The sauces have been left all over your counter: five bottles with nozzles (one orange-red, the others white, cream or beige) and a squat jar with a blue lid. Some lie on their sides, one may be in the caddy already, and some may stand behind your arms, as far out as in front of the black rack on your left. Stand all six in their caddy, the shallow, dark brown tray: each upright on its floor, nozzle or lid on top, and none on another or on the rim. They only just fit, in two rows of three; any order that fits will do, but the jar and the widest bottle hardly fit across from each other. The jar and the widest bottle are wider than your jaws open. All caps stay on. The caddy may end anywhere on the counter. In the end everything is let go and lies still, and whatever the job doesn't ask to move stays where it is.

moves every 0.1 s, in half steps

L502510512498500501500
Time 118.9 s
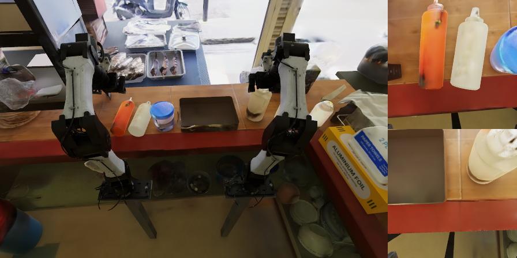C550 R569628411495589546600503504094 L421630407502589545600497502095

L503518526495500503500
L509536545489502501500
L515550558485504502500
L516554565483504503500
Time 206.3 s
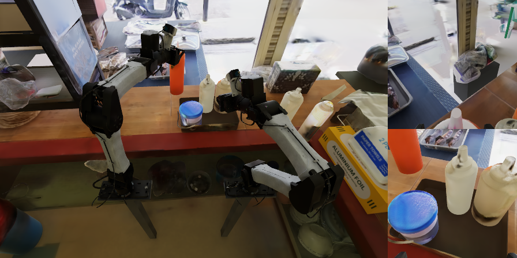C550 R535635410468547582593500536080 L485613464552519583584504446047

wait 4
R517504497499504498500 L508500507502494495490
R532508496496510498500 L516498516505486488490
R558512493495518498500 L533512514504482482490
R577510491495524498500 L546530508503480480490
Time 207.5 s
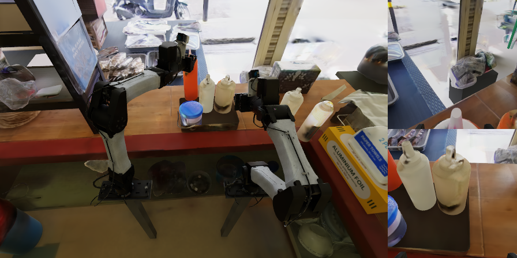C550 R555635409489548587599500512080 L499620461547516587588495453047

R580506491496524498500 L503540494498490497490
R580504491496524498500 L498536497501492497490
R578502492496524498500 L495550498
R581500493497524499500 L497562499
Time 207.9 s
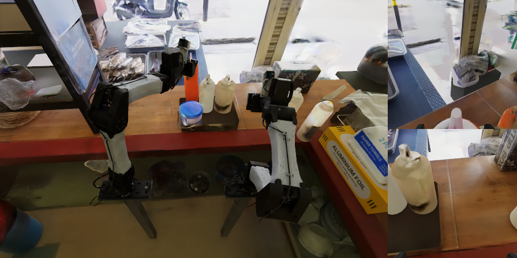C550 R570635408506549587600500494080 L500625460544516588590495456047

R580498496497524499500 L487570505499500498490
R581498498497524499500 L479574512
R580498499497524499500 L473570513
R581494498499524498500 L471562514499500498490
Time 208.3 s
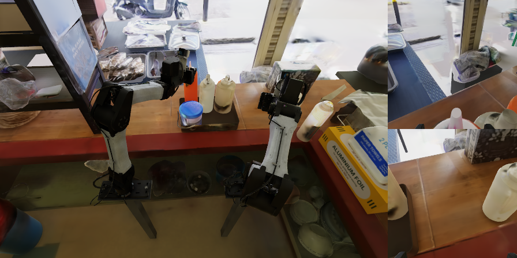C550 R585636407520552583597500476080 L498636461544517588590495456047

R584492498501526497500 L476550511
R587488499502526496500 L487542505
R588486501502528496484 L495536498
R590484500502528496485 L496536498500502500490
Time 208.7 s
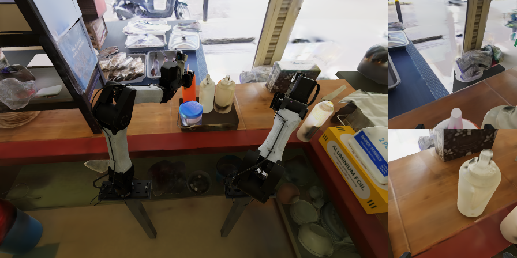C550 R599637406533554577592501460069 L496640462543516589590494457047

R591482499504530495491 L496530498
R597482496504532495500 L496524498
R596486494502532496500 L495520496
R597482493502534496500 L495520496
